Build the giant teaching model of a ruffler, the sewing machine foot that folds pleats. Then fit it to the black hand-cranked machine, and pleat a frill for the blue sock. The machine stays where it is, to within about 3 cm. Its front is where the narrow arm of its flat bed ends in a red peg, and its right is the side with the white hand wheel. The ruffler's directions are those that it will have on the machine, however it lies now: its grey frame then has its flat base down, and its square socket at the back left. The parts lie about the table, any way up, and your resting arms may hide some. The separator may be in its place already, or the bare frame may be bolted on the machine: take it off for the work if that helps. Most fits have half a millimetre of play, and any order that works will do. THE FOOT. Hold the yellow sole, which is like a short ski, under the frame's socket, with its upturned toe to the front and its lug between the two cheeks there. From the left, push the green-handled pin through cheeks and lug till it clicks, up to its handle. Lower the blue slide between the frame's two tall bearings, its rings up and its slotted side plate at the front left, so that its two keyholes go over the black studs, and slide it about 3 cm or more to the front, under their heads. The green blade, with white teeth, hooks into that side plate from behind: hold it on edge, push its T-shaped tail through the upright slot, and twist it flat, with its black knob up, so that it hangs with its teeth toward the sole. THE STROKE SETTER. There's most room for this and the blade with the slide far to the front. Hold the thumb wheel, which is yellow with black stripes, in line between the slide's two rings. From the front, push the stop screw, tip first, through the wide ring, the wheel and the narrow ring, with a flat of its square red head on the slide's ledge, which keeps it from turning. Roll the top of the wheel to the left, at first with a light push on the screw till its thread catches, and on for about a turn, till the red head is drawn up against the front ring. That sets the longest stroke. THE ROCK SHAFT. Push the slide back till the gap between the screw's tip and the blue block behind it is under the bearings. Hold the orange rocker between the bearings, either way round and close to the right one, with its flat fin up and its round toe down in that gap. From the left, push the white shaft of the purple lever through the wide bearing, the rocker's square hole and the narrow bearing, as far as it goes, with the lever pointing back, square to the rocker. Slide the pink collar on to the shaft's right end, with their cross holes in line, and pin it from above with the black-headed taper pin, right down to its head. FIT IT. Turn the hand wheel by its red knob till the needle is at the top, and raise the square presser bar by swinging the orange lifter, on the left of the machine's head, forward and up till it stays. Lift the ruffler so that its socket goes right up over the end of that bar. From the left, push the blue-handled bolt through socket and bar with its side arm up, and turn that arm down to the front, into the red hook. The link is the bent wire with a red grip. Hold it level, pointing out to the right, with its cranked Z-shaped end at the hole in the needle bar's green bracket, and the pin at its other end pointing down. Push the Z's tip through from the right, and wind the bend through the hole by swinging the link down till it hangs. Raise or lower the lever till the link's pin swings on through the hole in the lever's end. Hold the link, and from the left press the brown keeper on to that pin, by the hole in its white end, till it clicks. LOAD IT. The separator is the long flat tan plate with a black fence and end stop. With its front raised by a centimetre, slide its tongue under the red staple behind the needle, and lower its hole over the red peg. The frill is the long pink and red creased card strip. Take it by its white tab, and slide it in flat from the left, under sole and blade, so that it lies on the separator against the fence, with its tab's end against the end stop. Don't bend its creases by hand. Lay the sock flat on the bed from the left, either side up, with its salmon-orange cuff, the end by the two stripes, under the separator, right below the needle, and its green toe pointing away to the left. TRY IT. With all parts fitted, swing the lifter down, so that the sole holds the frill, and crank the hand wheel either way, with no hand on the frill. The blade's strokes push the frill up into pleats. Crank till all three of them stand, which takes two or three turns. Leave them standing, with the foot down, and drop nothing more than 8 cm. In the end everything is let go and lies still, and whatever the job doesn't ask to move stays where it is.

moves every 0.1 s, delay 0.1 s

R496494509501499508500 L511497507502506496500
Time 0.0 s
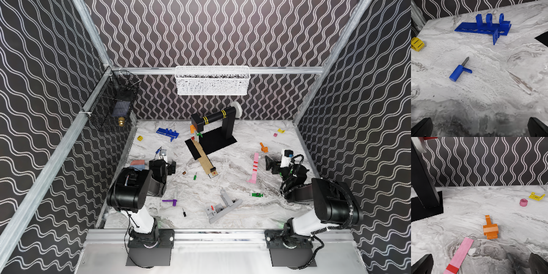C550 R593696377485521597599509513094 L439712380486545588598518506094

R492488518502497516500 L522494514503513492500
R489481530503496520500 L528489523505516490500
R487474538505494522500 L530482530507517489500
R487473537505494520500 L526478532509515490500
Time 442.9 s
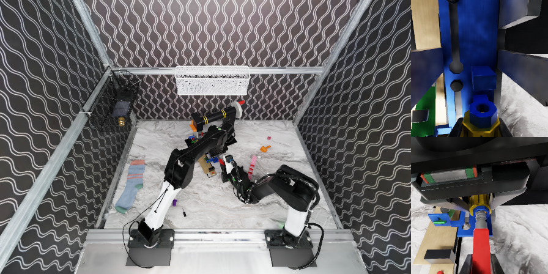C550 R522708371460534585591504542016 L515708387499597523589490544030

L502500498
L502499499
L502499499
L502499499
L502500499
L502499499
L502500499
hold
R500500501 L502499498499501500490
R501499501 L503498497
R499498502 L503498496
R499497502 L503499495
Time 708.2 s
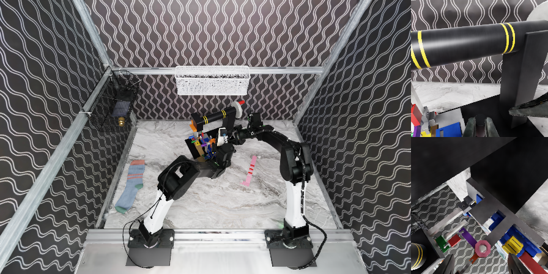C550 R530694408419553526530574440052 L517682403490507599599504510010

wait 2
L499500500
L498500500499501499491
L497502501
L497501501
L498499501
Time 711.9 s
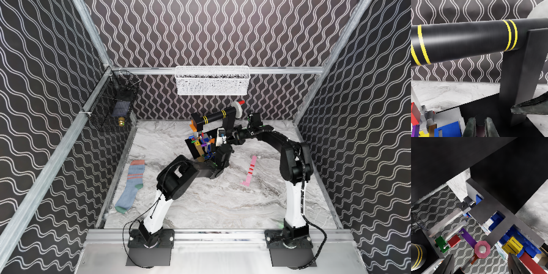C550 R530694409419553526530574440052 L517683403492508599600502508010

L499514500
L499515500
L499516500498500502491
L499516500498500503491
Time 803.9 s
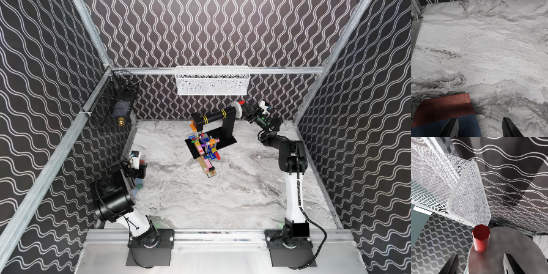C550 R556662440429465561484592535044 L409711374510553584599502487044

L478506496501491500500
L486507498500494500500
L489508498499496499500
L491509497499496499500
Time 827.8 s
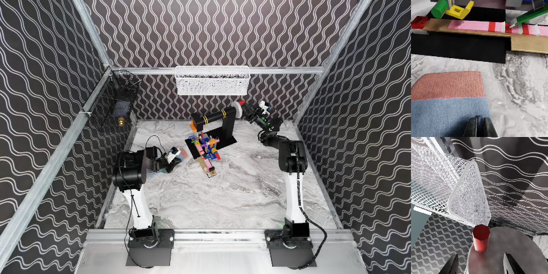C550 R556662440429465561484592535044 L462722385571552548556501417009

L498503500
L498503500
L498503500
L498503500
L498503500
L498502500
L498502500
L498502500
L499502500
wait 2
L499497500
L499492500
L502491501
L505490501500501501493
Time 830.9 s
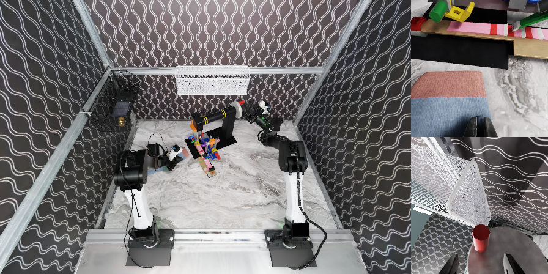C550 R556662440429465561484592535044 L463722387570555546555499416008

L502493499502501498493
L502493499
L502494499
L501496500
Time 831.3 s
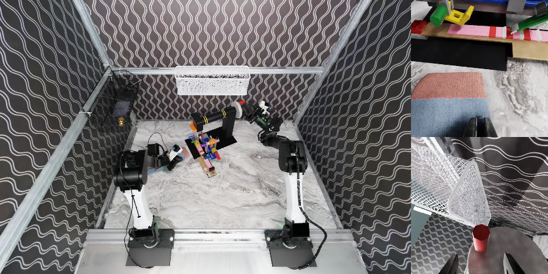C550 R556662440429465561484592535044 L464720387570554546555500416008

hold
hold
hold
hold
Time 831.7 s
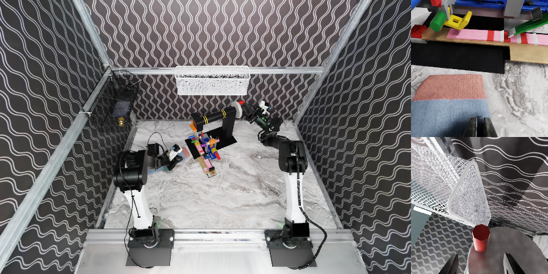C550 R556662440429465561484592535044 L464720387571553546554500416008

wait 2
L502501502
L506500505
L508500507
L510500509
L509501511
L507501513
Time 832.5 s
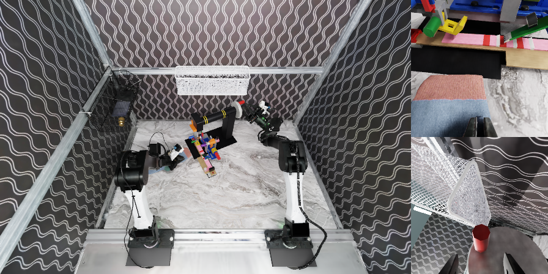C550 R556662440429465561484592535044 L467719387572552545553499415008

L505503513
L504505513
L503507513499498502493
L503508512499498503493
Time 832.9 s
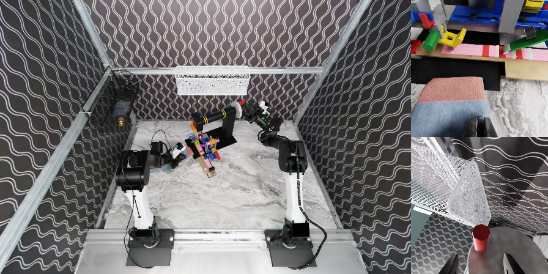C550 R556662440429465561484592535044 L469717389573551545552500415008

L501510510499497503493
L499511508498497503493
L497511507498497503493
L497511506498497503493
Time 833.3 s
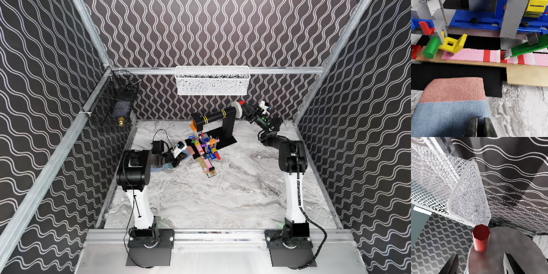C550 R556662440429465561484592535044 L471717390574551545552501414008

L497511507498497503493
L497511506498497503493
L497510505499498502493
L498506503
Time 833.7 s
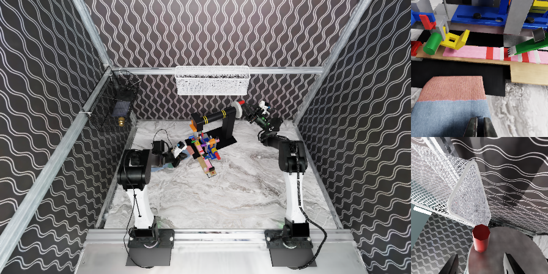C550 R556662440429465561484592535044 L470718391572552545553500415008

L499502503
L499499503
L500498502
hold
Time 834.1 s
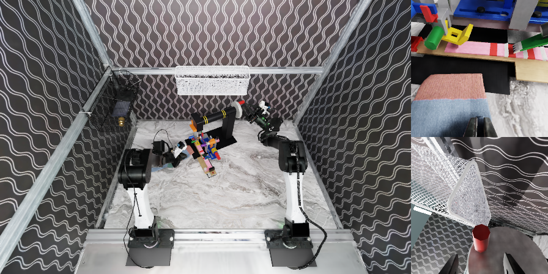C550 R556662440429465561484592535044 L470719392571553546554501416008

hold
hold
L503503500
L506505502
L508506503
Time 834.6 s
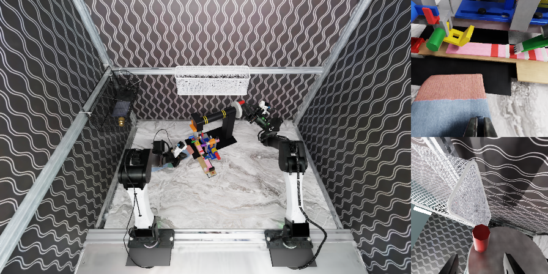C550 R556662440429465561484592535044 L470720392571553546554501416008

L510506504
L509503505
L509501506
L508501505
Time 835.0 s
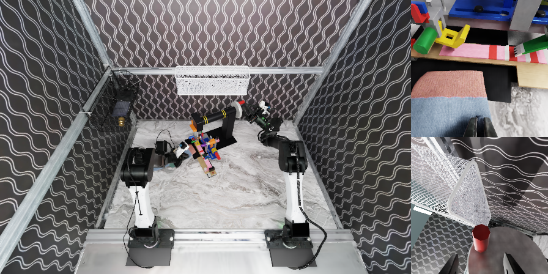C550 R556662440429465561484592535044 L473721393572553546553501415008

L508501505
L508501505
L508501505
L508501505
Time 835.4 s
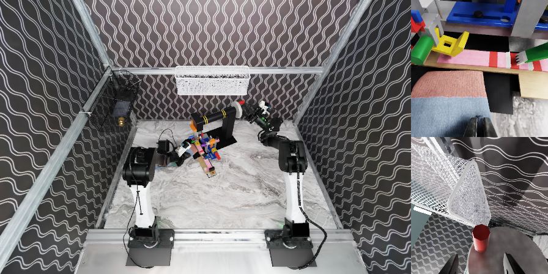C550 R556662440429465561484592535044 L476721394572553546553501415008

L508501504
L505501503
L503501502
hold
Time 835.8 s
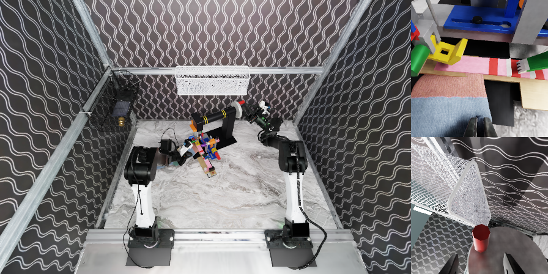C550 R556662440429465561484592535044 L478721396572553546553501415008

hold
hold
L503501502
L506501503
L508501504
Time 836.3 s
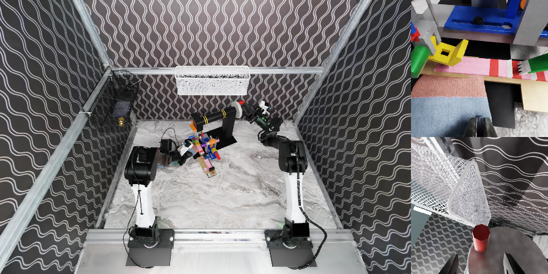C550 R556662440429465561484592535044 L478721396572553546553501415008

L509501504
L506501502
L505501502
L505501502
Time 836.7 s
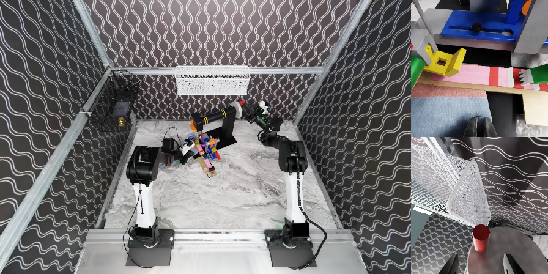C550 R556662440429465561484592535044 L481721397572553546553501415008

L505501502
L506501503
L507501503
L506501502
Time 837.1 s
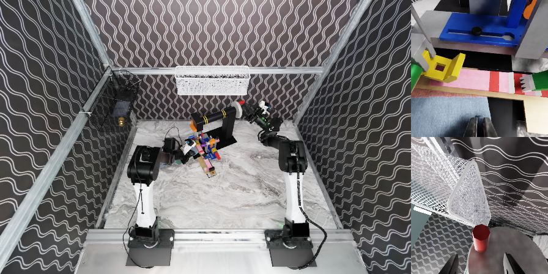C550 R556662440429465561484592535044 L482721398571553546554501416008

L504501501
hold
hold
hold
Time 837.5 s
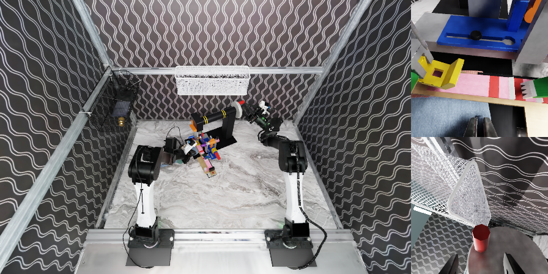C550 R556662440429465561484592535044 L484721399571553546554501416008

L500501500500500500514
L500501500500500500513
L500501499499500500511
hold
hold
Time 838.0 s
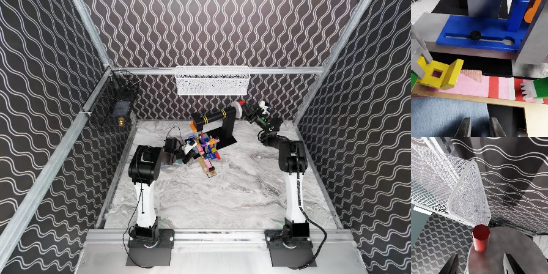C550 R556662440429465561484592535044 L484721399571553546554501416020

hold
L498499498
L496498497497499500500
L493492493497500500500
L490485489497501500500
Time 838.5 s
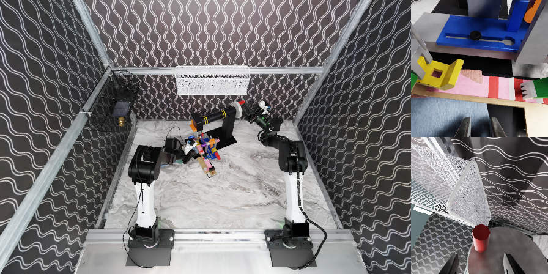C550 R556662440429465561484592535044 L484721399571553546554501416020

L484474483495501498500
L477464479493500495500
L474454485494496489508
L477451490494492484508
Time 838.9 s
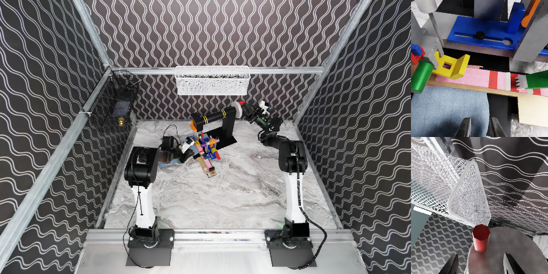C550 R556662440429465561484592535044 L479716397571554545556496417022

L487459494491490480505
L495465497488490478500
L501468500488491477500
L503468502488491476500
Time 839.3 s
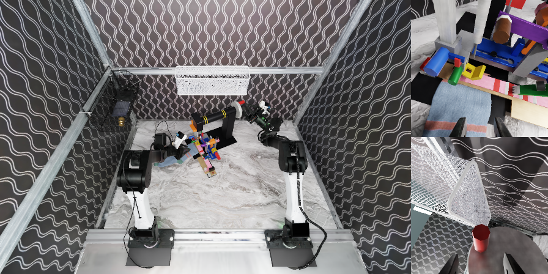C550 R556662440429465561484592535044 L474707397572549549563482425028

L503466503489492476500
L502466503489492476500
L502466502488493476500
L501466502488494476500
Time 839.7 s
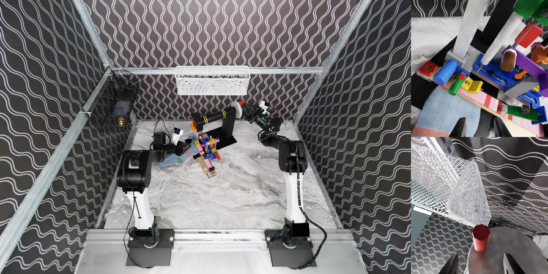C550 R556662440429465561484592535044 L475702400576539551565456438028

L502467501487495476500
L501467501487496476500
L501467500487497477500
L501467500487497477500
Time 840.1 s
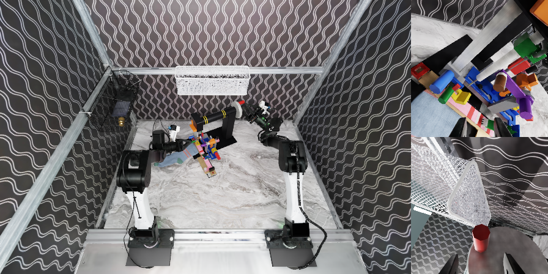C550 R556662440429465561484592535044 L476696401580531552557433452028

L501468499487498477500
L500467499487499477500
L500469498486500478500
L499470497485500478500
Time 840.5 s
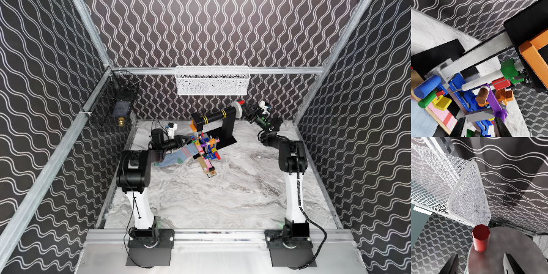C550 R556662440429465561484592535044 L477690402583522552543416466028

L500472496485501479500
L500472496485502479500
L499473495484503480500
L498474494483503480500
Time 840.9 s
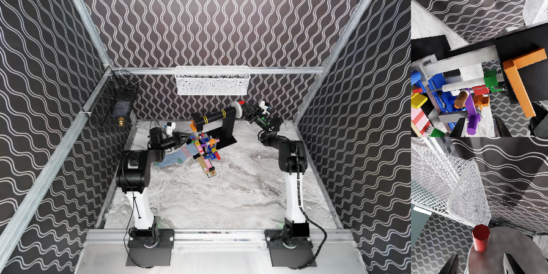C550 R556662440429465561484592535044 L478683402586513550525405483028

L498476494483504481500
L499476494483504481500
L499477493482505482500
L498477493482506482500
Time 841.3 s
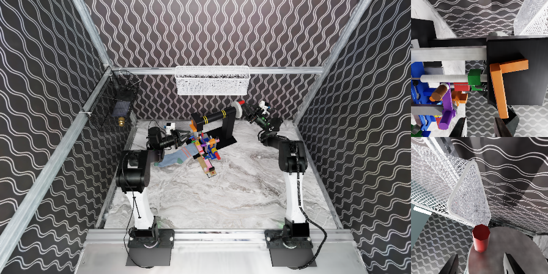C550 R556662440429465561484592535044 L478678401588506546506400502028

L497482494488504487500
L496487497494503492500
L496490498498502496500
L496493498
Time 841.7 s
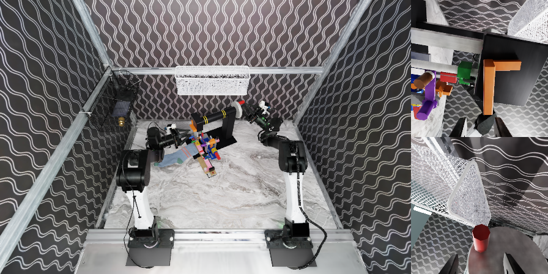C550 R556662440429465561484592535044 L479675400590501543493402516028

L496493499
L496494499503500500500
L496495500503500501500
L498496499
